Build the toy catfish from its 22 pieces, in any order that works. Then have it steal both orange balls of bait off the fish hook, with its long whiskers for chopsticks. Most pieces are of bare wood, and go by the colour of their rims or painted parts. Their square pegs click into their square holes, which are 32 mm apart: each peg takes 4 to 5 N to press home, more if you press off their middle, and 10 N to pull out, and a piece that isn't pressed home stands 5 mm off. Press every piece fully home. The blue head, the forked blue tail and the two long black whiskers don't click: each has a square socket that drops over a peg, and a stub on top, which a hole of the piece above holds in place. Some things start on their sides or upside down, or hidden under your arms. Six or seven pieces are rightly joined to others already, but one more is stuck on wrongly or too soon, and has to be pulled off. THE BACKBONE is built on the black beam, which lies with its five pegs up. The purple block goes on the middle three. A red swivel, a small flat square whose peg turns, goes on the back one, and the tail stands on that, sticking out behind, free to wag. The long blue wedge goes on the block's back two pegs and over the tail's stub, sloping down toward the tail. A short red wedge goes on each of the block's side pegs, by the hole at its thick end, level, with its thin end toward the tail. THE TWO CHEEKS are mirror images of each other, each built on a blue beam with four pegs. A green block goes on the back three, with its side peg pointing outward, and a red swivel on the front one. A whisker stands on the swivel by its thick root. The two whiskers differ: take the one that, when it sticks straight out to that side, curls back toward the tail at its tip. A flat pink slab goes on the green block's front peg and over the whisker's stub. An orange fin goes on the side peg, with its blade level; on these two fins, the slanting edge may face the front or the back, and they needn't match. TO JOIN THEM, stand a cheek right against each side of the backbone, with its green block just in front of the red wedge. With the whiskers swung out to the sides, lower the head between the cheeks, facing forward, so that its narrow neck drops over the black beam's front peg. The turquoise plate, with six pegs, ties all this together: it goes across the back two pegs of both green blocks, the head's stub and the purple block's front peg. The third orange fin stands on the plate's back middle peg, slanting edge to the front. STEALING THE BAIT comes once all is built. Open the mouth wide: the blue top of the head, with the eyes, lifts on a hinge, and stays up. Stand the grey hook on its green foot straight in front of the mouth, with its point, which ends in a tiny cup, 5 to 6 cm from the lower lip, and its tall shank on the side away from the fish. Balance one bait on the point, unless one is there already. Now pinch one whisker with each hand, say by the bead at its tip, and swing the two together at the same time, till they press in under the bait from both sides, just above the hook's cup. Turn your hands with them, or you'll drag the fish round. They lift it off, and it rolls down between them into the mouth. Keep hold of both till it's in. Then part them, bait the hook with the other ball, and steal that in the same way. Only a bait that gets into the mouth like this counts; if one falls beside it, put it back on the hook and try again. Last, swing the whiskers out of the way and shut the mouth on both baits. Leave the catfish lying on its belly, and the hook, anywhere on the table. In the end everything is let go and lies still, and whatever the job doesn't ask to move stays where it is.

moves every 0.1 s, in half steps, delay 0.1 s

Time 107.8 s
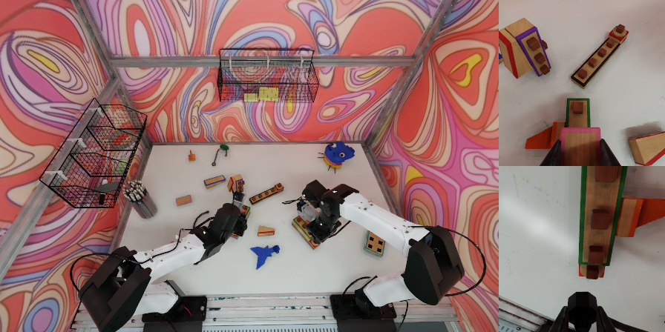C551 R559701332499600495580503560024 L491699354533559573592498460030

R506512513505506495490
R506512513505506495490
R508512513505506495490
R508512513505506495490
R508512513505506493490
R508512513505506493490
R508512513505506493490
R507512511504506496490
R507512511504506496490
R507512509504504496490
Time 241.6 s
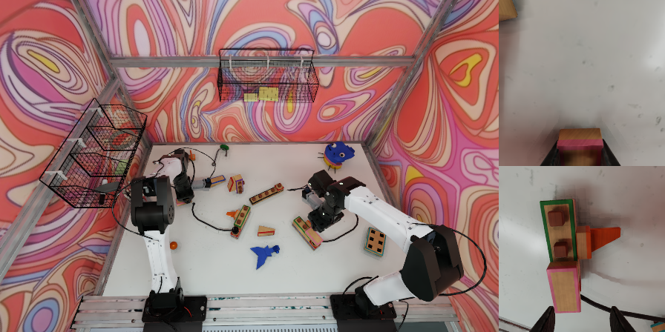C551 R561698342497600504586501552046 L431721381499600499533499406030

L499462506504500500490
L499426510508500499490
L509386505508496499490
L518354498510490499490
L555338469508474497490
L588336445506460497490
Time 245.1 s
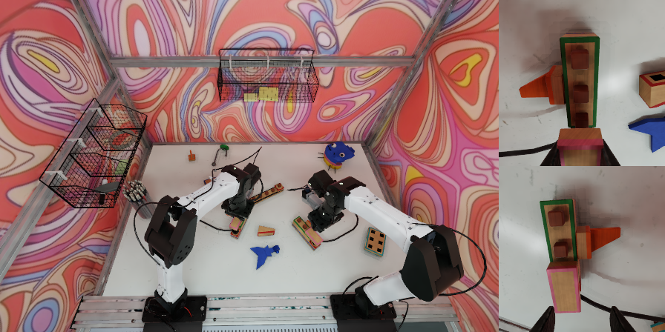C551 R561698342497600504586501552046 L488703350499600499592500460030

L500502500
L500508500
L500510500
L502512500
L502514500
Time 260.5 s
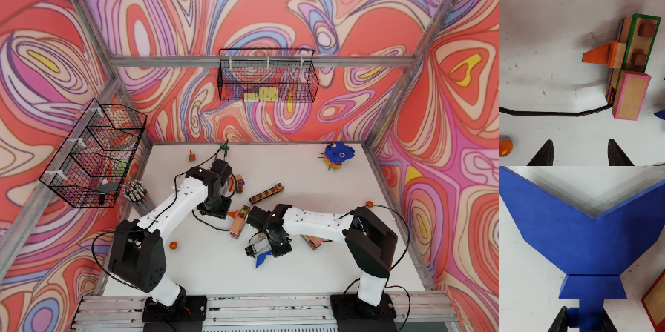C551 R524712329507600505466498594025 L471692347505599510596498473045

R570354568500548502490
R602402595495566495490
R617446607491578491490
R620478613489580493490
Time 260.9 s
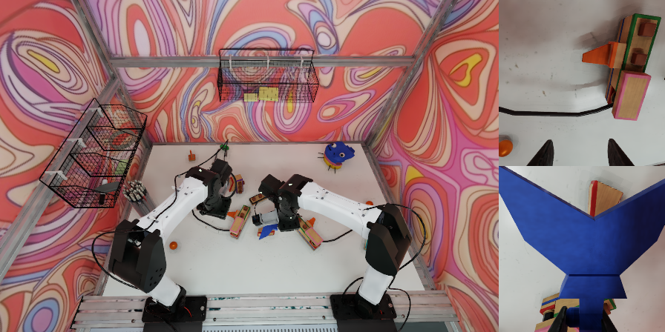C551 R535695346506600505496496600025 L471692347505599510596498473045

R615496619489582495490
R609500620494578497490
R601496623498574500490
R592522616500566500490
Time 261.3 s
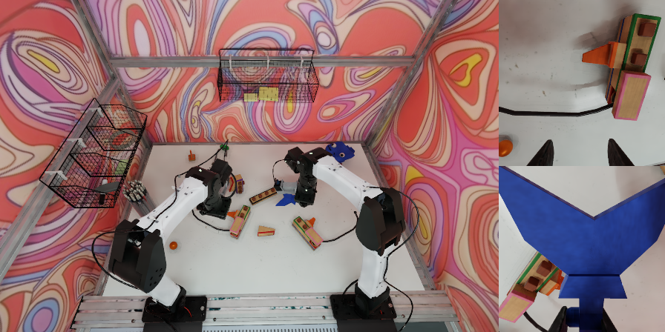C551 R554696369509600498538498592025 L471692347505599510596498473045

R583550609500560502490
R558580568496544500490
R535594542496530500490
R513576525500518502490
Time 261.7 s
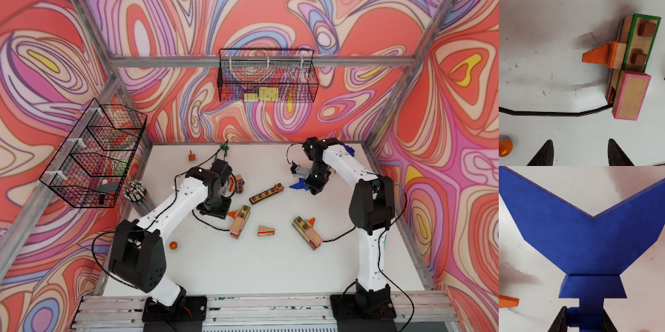C551 R568708382509599493561500579025 L471692347505599510596498473045

R500560518502510504490
R496548517504508504490
R494542515506506503490
R497536510504506502490
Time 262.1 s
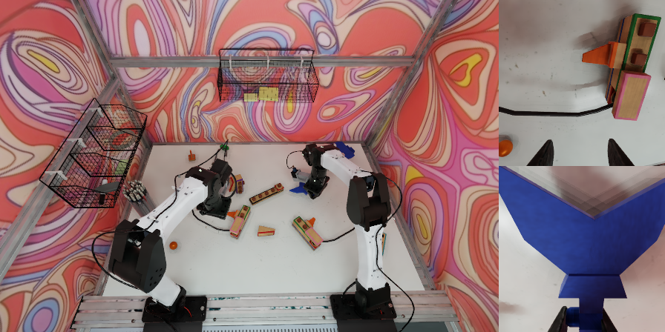C551 R568717383509599492563501578025 L471692347505599510596498473045

R497532508504504502490
R497520508
R497512506
R497504506
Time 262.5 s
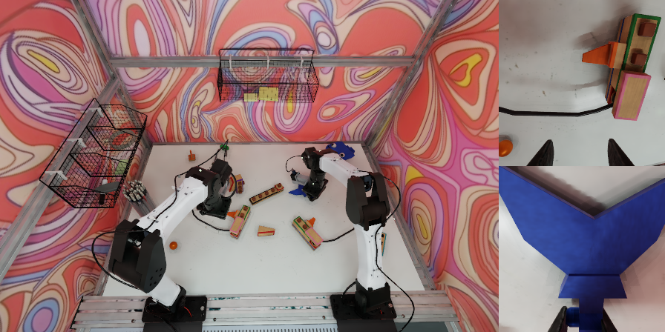C551 R568721384508599493563500578025 L471692347505599510596498473045

R498504504
hold
hold
hold
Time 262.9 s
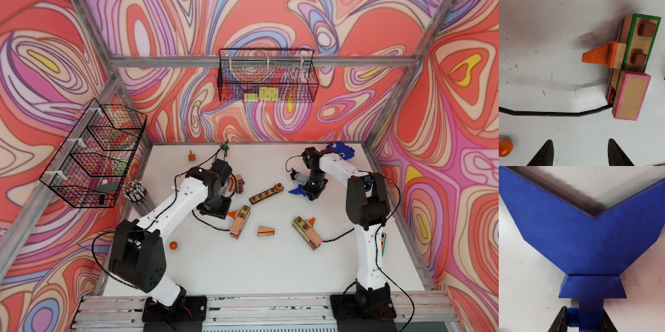C551 R567721384508600494563499578025 L471692347505599510596498473045

hold
R500502500498504500517
R500502500500502500517
R500502500500502500515
hold
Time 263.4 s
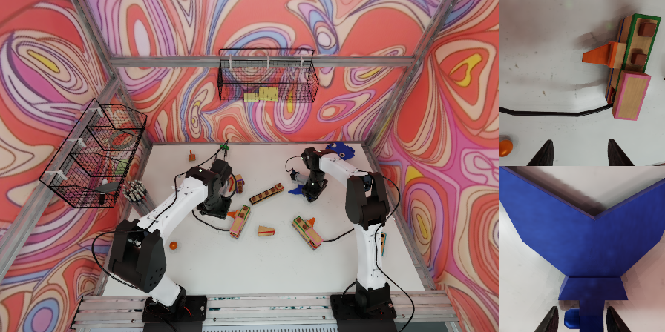C551 R567722384508599494564500577041 L471692347505599510596498473045

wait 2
R497466506502500502500 L503510526506508483500
R495432513506500501500 L506518552510516465500
R482394500510508497500 L509528579524530447507
R470370483513516492500 L513538593533544438507
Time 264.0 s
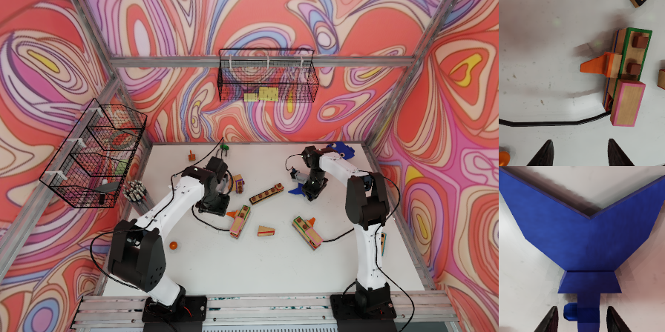C551 R567717386507600495565499576041 L470693354517597514595487471048

R440380437524536481508 L526542598547558436507
R410392402535552472508 L534536605559566439500
R392422382551564472514 L538530602572570443505
R390450388564574476510 L538520602580570446500
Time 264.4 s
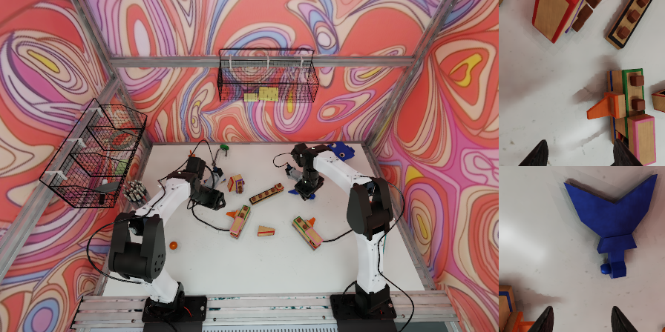C551 R553704372517598504575485564053 L470701367548584525579470447056

R402470405577578489515 L536512601587570454505
R402472423589580502510 L532506599592568457500
R401468431597576521514 L533500593592564463500
R398460437601572535509 L534496587593560467500
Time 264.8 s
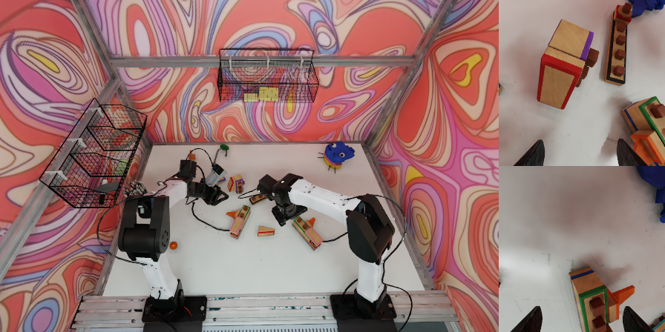C551 R535705351529592526587463533071 L473708382572561533555479419060

R400468441599568551512 L544490567572544476500
R399478445596564559507 L552484550552530484500
R413504460584556563505 L541486523531518490500
R422526473574550564500 L529494505517512492500
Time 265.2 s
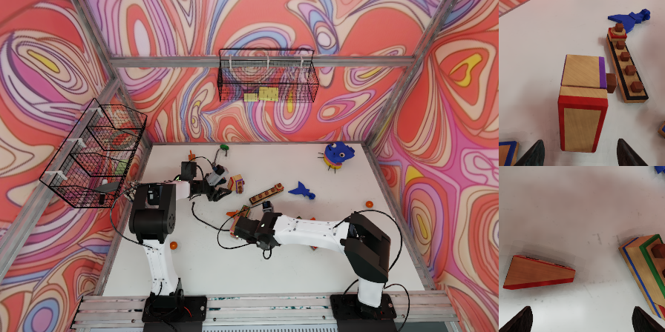C551 R519707336521582554597476498083 L478709391582546535541497409060

R455536511554538546500 L516502496509508493500
R478534539538526532500 L507508493505506495500
R487504546527516521500 L507512491502506496500
R491484539522508516500 L505514489500506496500
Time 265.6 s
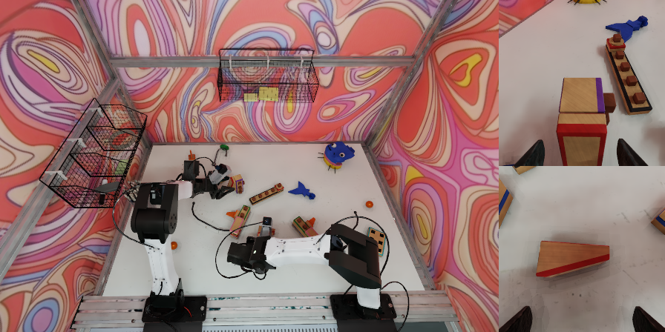C551 R515715336517576563598494481083 L480707392582544536539501408060

R491478527519504508500 L505514487500506496500
R496480521517502504500 L505514487500506496500
R498480518514502500500 L507514487500506496500
R500480516514502500500 L507514487500506496500
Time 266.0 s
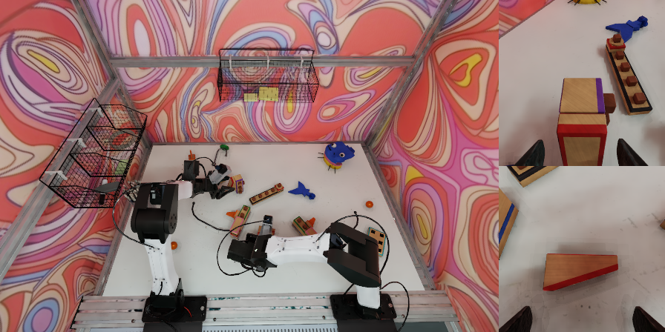C551 R514715337514575565598498480083 L480707392583544536539501408060

R502480516512502499500 L507516487500506496500
R502480516512502499500 L505514487500506496500
R502480516512502499500 L505514487498506496500
R502480516512502499500 L505516487498506496500
R502480516512502499500 L507516487498506496500
R502482514512502499500 L507516487498506496500
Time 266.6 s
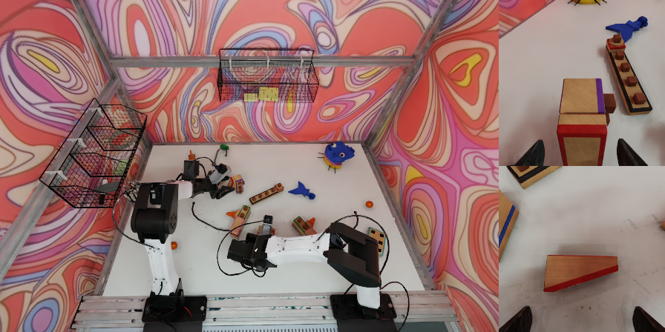C551 R514715338515574566598498480083 L480707392583543536539501408060

R499484512508500501500 L507516487498506496500
R499488508 L505516487498506496500
R498490504 L505516487498506496500
R496490504 L505514489
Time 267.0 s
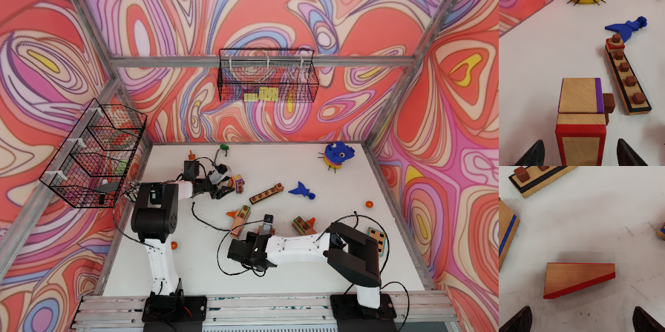C551 R514714339516572568598498479083 L480708392583543535539500408060

R496492502 L505510489
R496492502 L505508489
R496492502 L503508492
R496492502 L503510492
R496492502 L503510492
R498492502 L503510492
R498492502 L503510492
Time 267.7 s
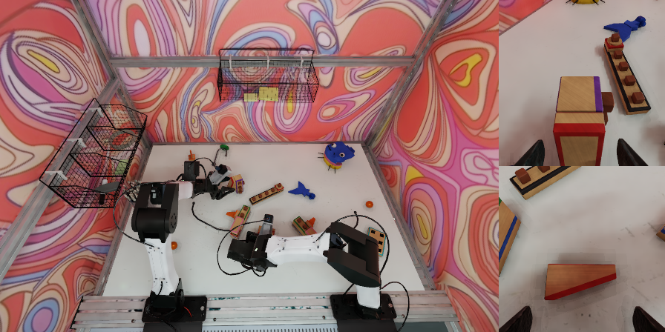C551 R514714339515571568598499479083 L480708392583543535539500408060

R498492500 L503510492
R500494500 L503510492
R500494500 L503510492
R500494500 L503508492
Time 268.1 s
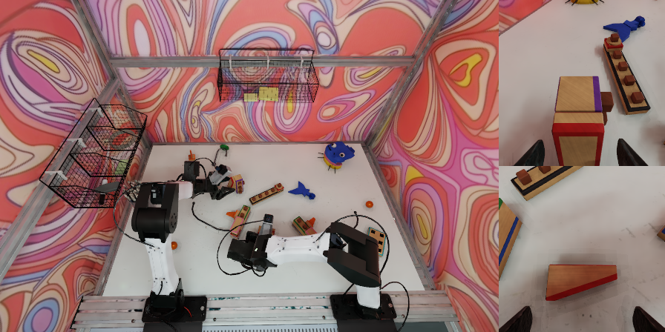C551 R514714339515571568598499479083 L480709392584543534538500407060

R500494500 L503504494
R500494500 L501502494
R500494500 L502504496
R500494500 L500504496
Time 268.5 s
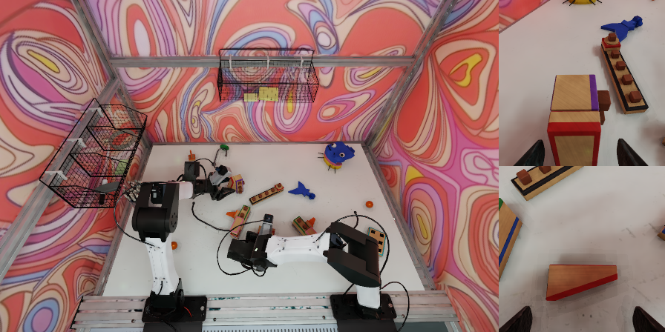C551 R514714339515571568598499479083 L480709391584542533537500407060

R500494500 L500504496
R500496500 L500502496
L500504496
L502502496
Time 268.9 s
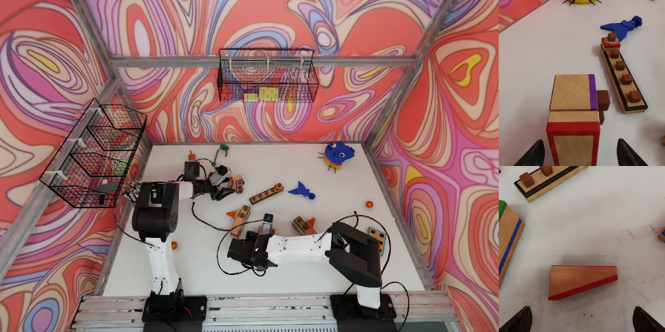C551 R514713339514571569598500480083 L481709391584542533537500407060

L500502496
L500502498
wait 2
R505512511502502500500 L515504506502500500500
R509522523 L528506515504500500500
R509522523 L524506515
R505524526 L528504519
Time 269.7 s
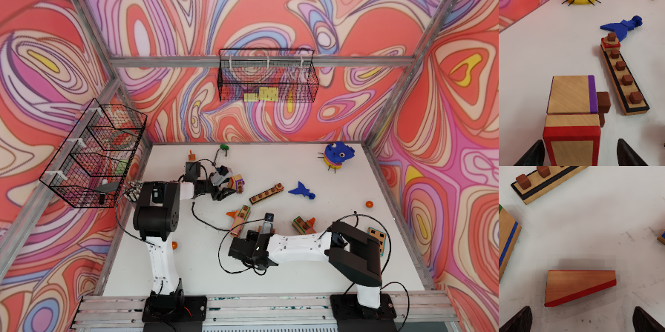C551 R515714341515571569598500478083 L483711391585542532535500406060

R499526522 L523500525506496499500
R500530520 L522498530506494501500
R500528514 L513496529506494501500
R501532510 L511494529504494502500
